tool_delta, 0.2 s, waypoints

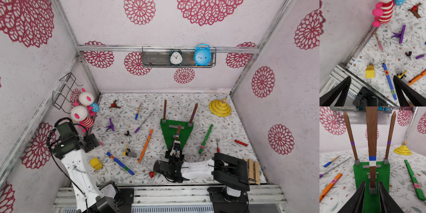R 110 798 347, 19 12 97, 98 1 -19, 29. L -368 701 280, -26 91 34, 80 0 60, 92. Camera 909, 1 79 62, 100 -2 0

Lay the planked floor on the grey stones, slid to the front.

R500500500500500500501 L500500500
